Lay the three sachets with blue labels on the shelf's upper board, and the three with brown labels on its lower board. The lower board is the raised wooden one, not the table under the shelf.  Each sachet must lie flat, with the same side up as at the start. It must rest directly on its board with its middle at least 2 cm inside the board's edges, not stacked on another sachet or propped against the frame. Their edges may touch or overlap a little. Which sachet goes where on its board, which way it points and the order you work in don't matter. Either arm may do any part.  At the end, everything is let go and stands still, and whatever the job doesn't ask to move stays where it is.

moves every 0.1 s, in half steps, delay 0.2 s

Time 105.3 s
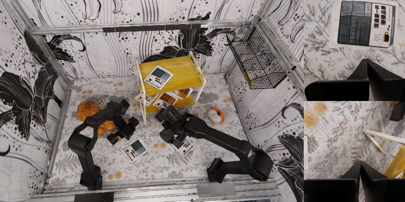C559 R516714340458581541433442547000 L470740331526590466430493429000

R422554447507492517500
R431550443506492515500
R442546440506492515500
R451540439504494517500
R461538440503494515500
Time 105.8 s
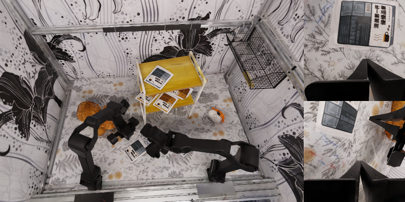C559 R497727327445572542439431538000 L470740331526590466430493429000

R468532442500494514500
R477528448501494512500
R484522455500496510500
R489518464498498508500
R492512474499498506500
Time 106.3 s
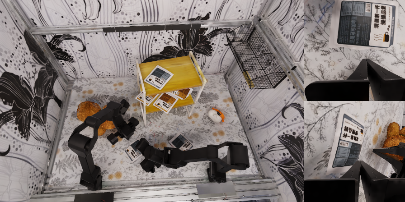C559 R489735313435564540445423534000 L470740331526590466430493429000

R497506485
R501504494
hold
hold
hold
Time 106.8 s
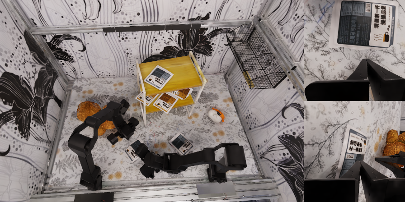C559 R487736309433563539447422533000 L470740331526590466430493429000

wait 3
R487502492496500498500
R462506473492502491500
R456506467493504490500
R474502479497502495500
R492502496
hold
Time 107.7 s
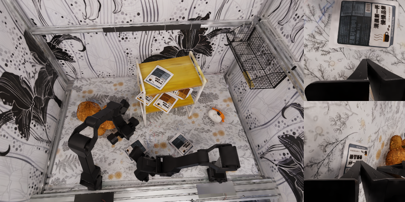C559 R482738305437568538444426538000 L470740331526590466430493429000

hold
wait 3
R497502499500500500540 L493506493
R496504498500500500540 L485510486
R496508498500500500540 L480512482
R496508498500500500527 L481510484
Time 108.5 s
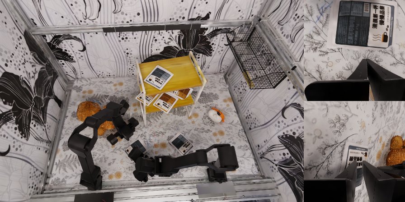C559 R481738305437568538444426538019 L469740330526590465430493429000

R494508499500500500509 L482510488
R494506499500500500505 L485510489
R496506501 L488508489
R497506499 L488508489
R499506498 L490506492
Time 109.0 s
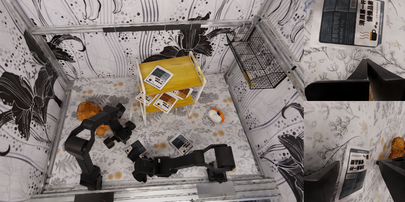C559 R480740305436568537444426537057 L465743326526590465430493429000

R497504499 L494506495
R497504502 L499504498
R495502503 L502504499
R493502505
R495504506
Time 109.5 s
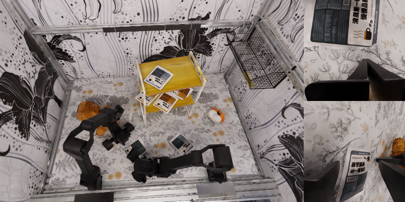C559 R479741305436567537444426537057 L464744325526590466430494429000

R492502506
R492500506
R492500506
R493500505
R493500505
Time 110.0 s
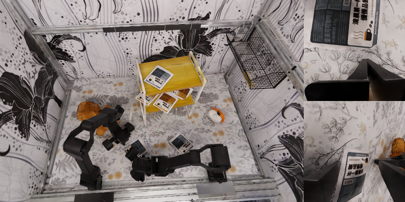C559 R477741306436567538444426538057 L464744325526590466430494429000

R493502505
R493502505
R493502505
R493502505
R493500505
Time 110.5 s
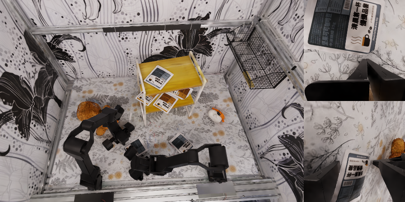C559 R475741307436567538444426538057 L464744325526590466430494429000

R495500506
R497502502
hold
hold
hold
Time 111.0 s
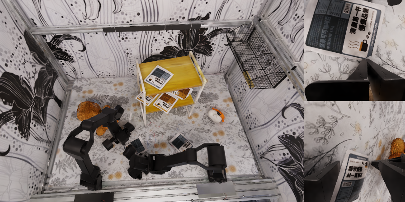C559 R474741308436567538444426538057 L464744325526590466430494429000

hold
hold
hold
R497500502
R495502503
R495500506
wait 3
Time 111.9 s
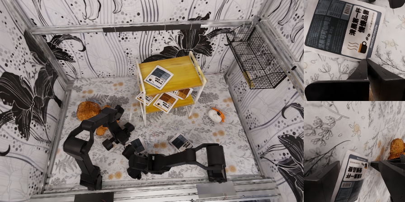C559 R473741308436567538444426538057 L464744325526590466430494429000

hold
R499502503
R495502503
R495500503
hold
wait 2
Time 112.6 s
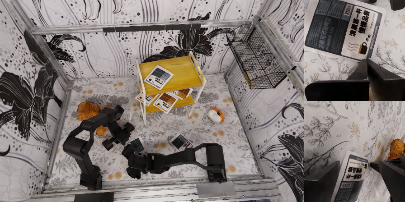C559 R472741309436568537444426538057 L464744325526590466430493429000

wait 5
R503500501500500500460
R504500499500500500460
R504498499500502500460
R503494501501502502479
R500488500 L499504496
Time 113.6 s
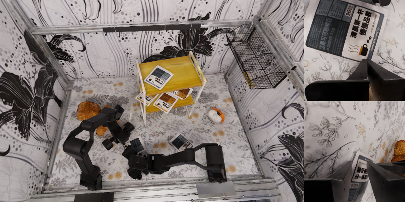C559 R474743307438570536441428538011 L463744326526591467430494429000

R501488502 L499502496
R503484501 L494492502
R503476501 L488484508
R500478500 L491488508
R501486497501498504500 L495488506
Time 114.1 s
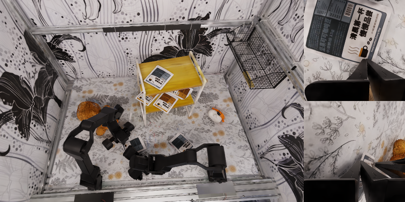C559 R475741307437568537443427537000 L463743326527590466430493429000

R502488499505496507500 L495484506
R502488496506496508500 L494482509
R501488497506496508500 L493482507
R502490499503496508500 L495484506
R502490499502498506500 L495488506
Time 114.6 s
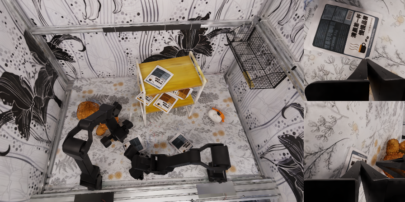C559 R475738307434565538445424535000 L462739327526590465430493429000

R499490498503498505500 L495490506
R501490497505496507500 L497494502
R502488499506496508500
R502486499504496509500
R501488497503496508500
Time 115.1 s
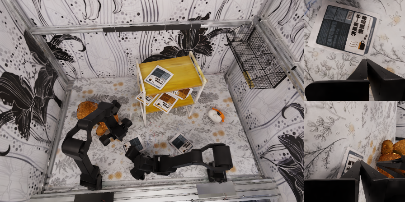C559 R475736307430560538448420531000 L461737328527590465430493429000

R502488496505496507500
R503488498505496507500
R502490496505496507500
R502488499506496508500
R501486497504496509500
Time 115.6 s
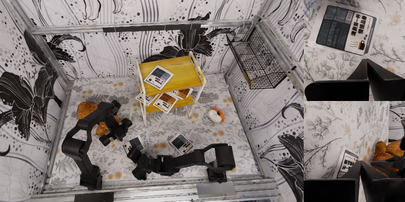C559 R475734307425555537452416526000 L461737328526590465430493429000

R502488496504496509500
R502488499506496508500
R501488497505494507500
R499492498503496505500
R500496500
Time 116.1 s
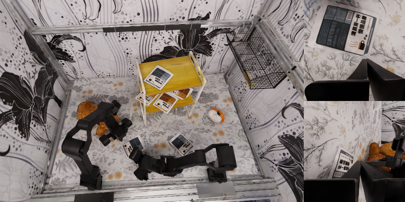C559 R476731307420548537457412520000 L461737328526590465430493429000

hold
hold
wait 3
R503502505498502497500
R513512515493506490500
R523522530488512482500
